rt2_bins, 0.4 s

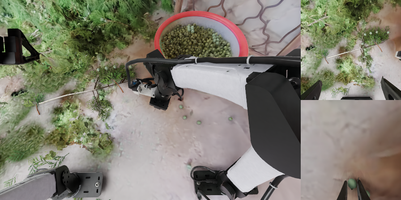R 284 -39 18, 4 16 -99, 95 -32 -1, 14. L 275 292 311, 45 -1 -89, 1 -100 2, 92. Camera 54 -4 564, 41 -1 -91, -1 -100 1

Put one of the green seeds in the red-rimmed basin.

0 127 128 154 127 129 128 224 128 128 128 128 128 128 0
